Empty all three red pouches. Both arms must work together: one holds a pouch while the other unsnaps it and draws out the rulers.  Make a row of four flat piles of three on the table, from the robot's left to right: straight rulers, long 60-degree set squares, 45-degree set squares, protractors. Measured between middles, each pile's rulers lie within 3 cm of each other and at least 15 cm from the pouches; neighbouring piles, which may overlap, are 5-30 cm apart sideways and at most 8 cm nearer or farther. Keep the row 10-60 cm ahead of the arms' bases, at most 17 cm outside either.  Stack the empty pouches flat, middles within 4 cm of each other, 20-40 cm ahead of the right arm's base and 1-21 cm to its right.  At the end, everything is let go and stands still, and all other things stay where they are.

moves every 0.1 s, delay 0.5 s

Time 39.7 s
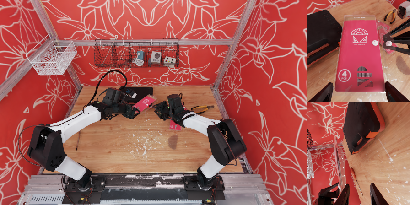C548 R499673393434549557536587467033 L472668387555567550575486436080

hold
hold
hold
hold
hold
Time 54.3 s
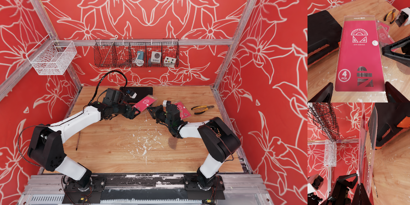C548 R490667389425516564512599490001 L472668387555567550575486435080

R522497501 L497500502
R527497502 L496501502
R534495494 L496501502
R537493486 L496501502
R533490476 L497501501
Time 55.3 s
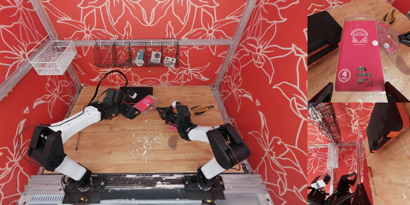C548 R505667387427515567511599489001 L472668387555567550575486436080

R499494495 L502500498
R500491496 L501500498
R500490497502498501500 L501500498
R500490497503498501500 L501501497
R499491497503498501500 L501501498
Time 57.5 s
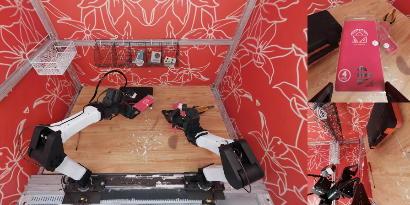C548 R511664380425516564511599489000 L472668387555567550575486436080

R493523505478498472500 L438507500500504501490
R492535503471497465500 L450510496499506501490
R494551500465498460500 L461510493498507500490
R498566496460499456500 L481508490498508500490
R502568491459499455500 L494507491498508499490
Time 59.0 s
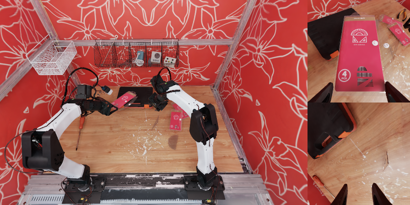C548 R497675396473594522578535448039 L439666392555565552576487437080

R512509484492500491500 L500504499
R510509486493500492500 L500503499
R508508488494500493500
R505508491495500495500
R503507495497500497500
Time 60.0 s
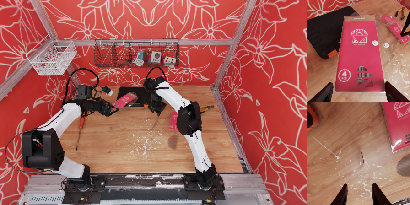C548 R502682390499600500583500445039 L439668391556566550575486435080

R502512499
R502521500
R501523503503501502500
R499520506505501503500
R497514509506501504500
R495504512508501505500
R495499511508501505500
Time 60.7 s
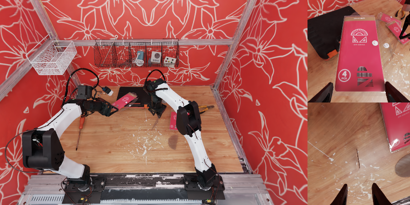C548 R503687388503600496583495445039 L439668391556566550575486435080

R497495509507501504495
R497490508506501504495
R497487507506501504490
R498486506505501504490
R499486505504501503490
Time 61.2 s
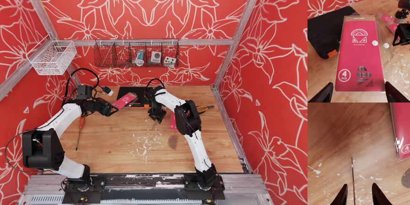C548 R504700387504600493583493445039 L439668391556566550575486435080

R499485504504501503490
R499487504504501503490
R499489503503501503490
R499495502502501501492
R500501500500500500494
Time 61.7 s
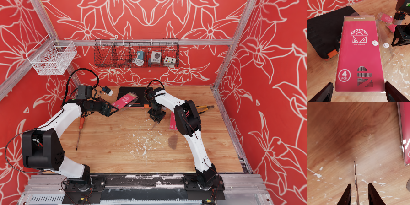C548 R504701388503600495583495445026 L439668391556566550575486435080

R500504499499500500495
R501504499499500500495
R500504499
R500504499
R500503499
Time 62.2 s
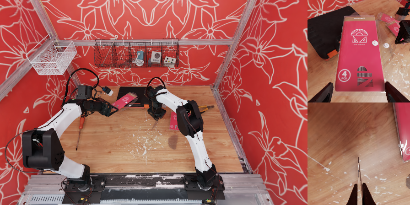C548 R503697389500600500583500445006 L439668391556566550575486435080

R500503499
R500503499499500500505
R500503499
R500503499
R500503499
R500503499
R500503499
R500503499
R500498499499500499490
R500493499
R501485495501501501500
R501477491503502504500
R504477478510505511500
R505477467518508517500
R504478462525511524500
R495479470532512529500
R487481477536513533500
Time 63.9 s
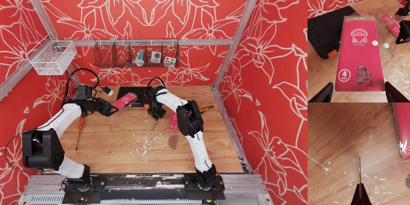C548 R503697388500600499583500444001 L439668391556566550575486435080

R485480481537514534500
R485479482537515535500 L501500500
R488478481536516534500 L502499500
R490480486533516532500 L512500498
R491482491530516529500 L520500497
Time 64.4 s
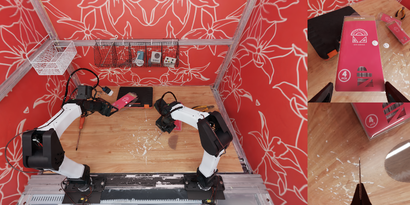C548 R513697366485598515575521438001 L439668391556566550575486435080

R489491506523514523500 L534499495
R489499515517512517500 L541496495
R489498521512509513500 L544494496501497500490
R492500518508506508500 L543493497502495500490
R496500511505504505540 L541493498502494500490
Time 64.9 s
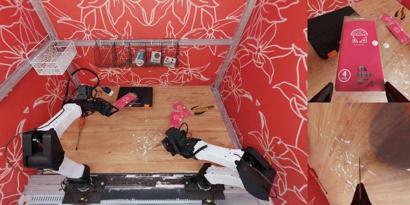C548 R514700347457575550553566446001 L441668391556566550575485435080

R498502505503503502540 L540494500502494499490
R498498504502502502529 L531495502502494499490
R495491507504502504505 L523495505502494500490
R497492507503502503500 L511493508502494500490
R497493506503502502500 L504490509503495499490
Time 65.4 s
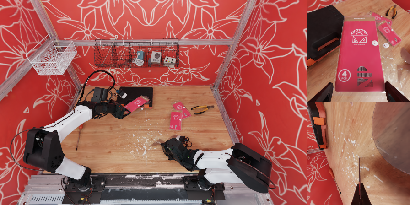C548 R511704349451559564537581454008 L460669387558567546572485432080

R497493505503502502500 L501487510504496499490
R497493505502502502500 L501486509504497499490
R498493505502502501500 L501487508504497499490
R498494505502502501500 L502487508504498499490
R497494505 L502489506504498499490
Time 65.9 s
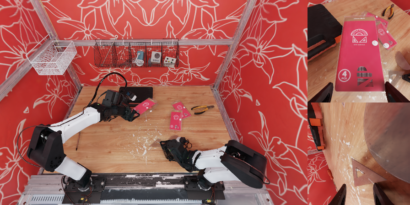C548 R511706349451559564536581453043 L471671385556568546573484434080

R497494504 L502493503
R496494504 L501497501
R496494503
R496495502
R498497500
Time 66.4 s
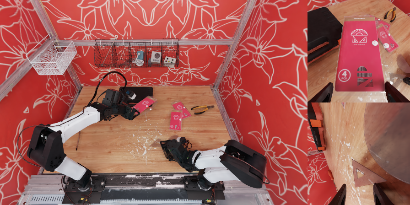C548 R512706349452559565535581453043 L471669386555567549575485436080

hold
hold
hold
R501499497
R503499494
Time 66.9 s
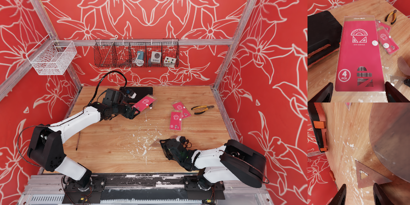C548 R511705350453558566534582454043 L471668387555566551576486436080

R508499489
R513501484
R519499480
R522498478498501496500
R521488485498500495465
R521483492497500493465
R512482519497497493483
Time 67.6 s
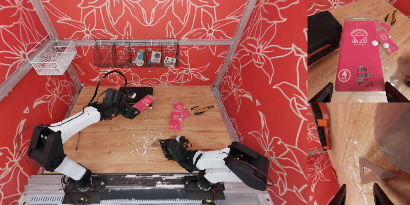C548 R511702349450555567532583455043 L471668387555566551576486436080

R502482540498493494500
R491488558499487495500
R475484562502479499500
R465470567507475505500
R462460571511474508500
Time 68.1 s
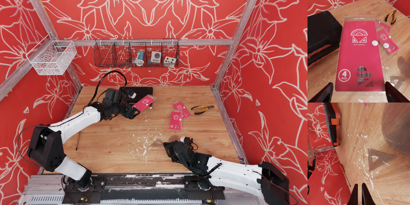C548 R515690345447549569527587459008 L471668387555566551576486436080

R461456565513477509500
R460461557511480507500
R463470538508485505500
R467476526505489503500
R478483513503493502500
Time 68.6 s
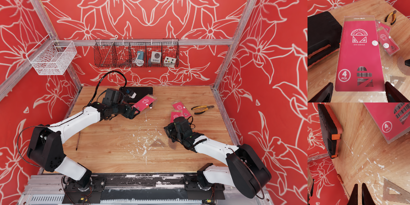C548 R515688371449559563535581453008 L471668387555566551576486436080

R485490505501494501500
R492499499500495500528
R495504498499496499528
R496504498499496499514
R495503498500496500500
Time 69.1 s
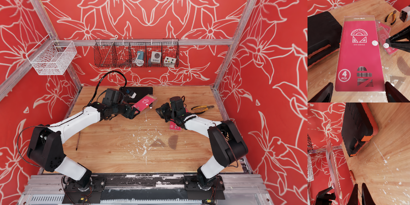C548 R502674393436548560535588466008 L471668387555566551576486436080

R495502498500496500500
R495502498500496500500
R495501499501497500500
R497500499
R498499500
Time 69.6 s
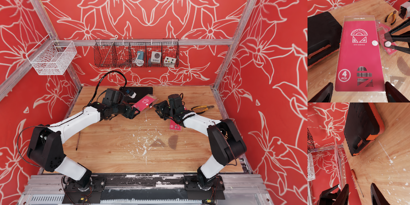C548 R501673394435548559535588467035 L471668387555566551576486436080

R499498501
R499498501
R500498501
R500498501
hold
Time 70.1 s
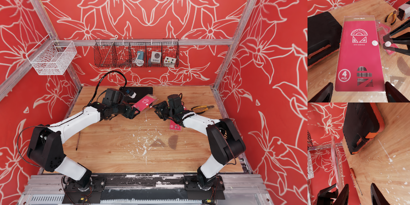C548 R499674393434549557537587468035 L471668387555566551576486436080

hold
hold
hold
hold
R500500500500500500506
R501500500500500500506
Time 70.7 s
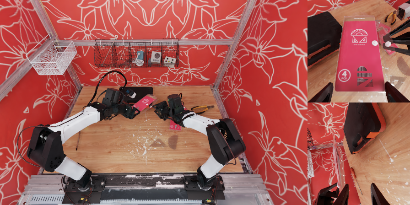C548 R499673393434548557536588469035 L471668387555566551576486436080

hold
hold
hold
hold
hold
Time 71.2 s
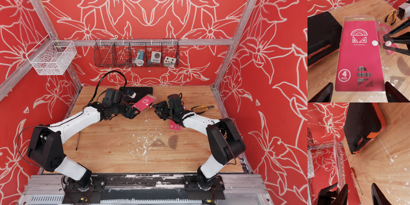C548 R499673393433548557536588469041 L471668387555566551576486436080

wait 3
R505502496
R509502492
R516501485502500502513 L500499499502501503490
R521497479504500505513 L500497499505500506490
R519484483511500512506 L501491499514500516490
R512472488517500518500 L500485500523500525490
R505468494519500520500 L498480502529499531490
R502466497519500521500 L494478506532497533490
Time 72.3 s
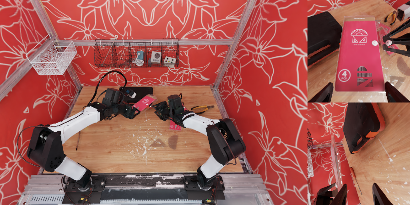C548 R500674392433548557537587468044 L471668387555566551576486436080

R500468500515500517500 L491479509531495532490
R501473500511500512500 L490479510531494531490
R501482500506500508500 L490481511525494524490
R502492499502501505500 L489483511520494518490
R503498499499501503500 L488488512512493509490
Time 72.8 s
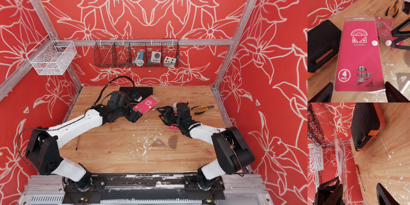C548 R506673386428532562525595479053 L476666383545566560571513431080

R503501499 L489493511505494502490
R503502498 L490501509493495489490
R502502498 L491507509483496478490
R501501499 L491513509473496467490
R501498500 L495516506467497461490
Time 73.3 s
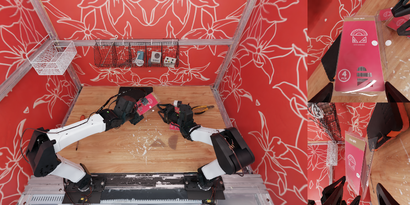C548 R505665386425516564514599491053 L476662383527559576560551439080

R501497500 L502515501469499463490
R501498500 L507515498472501467490
R497499502 L510513496480502478490
R494501505 L509511496486502487490
R485503513 L507507499492501493490
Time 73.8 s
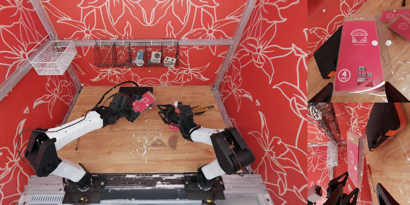C548 R506666386425517564512599489053 L471664386534564569572530437080

R477505522 L503506501495500497490
R474505525 L500506504497499499490
R477503522 L499506505
R486499515 L499505505
R492498510 L499501504
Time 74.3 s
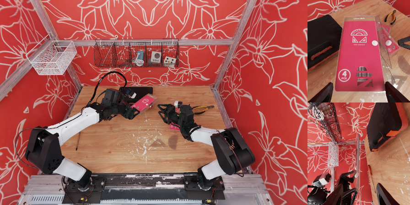C548 R506665386425516565512599490053 L471666386555565552575489434080

R495499507 L500498503
R495500506 L500497502
R495501506 L500497502
R495501506 L500497502
R496501505 L500497502
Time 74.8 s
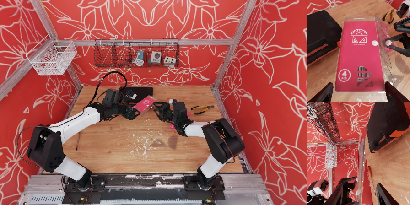C548 R499667392425516564512599489053 L472669386556566550575485435080

R498501503 L500497502
L500497502
L500498501
hold
hold
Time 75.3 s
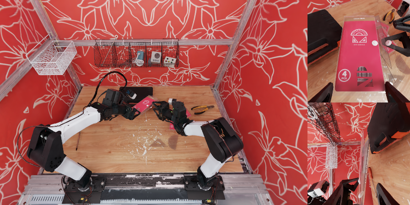C548 R498667393425516564512599489053 L472669386556566550575485435080

hold
R501505498
R503510496
R506522493
R509533489
R511532489
R511520492
R516498496
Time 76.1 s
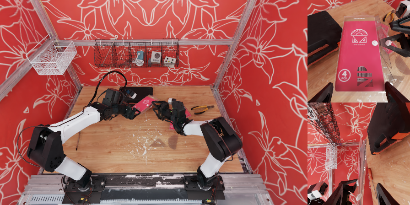C548 R498667394426515565511599490053 L472668386556566550575485435080

R524489499
R529483507500499500495
R529478513500498500495
R519482520499497499494
R510487524499496498494
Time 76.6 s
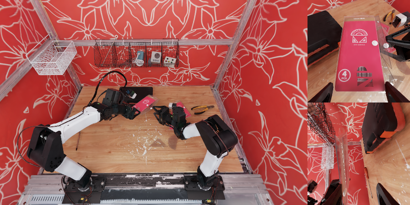C548 R500675392426517565512599489053 L472668387556566550575486435080

R498497517498495498494
R492510512496496497494
R493517504495497497494
R496513501496498498494
R498507499498498498494
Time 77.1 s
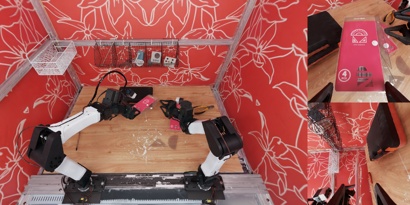C548 R510667400428513568509599491046 L472668387556566550575486435080

R498504498499498498494
R499504498499498498494
R499506497498498498494
R499506497498498498494
R499505497499498499494
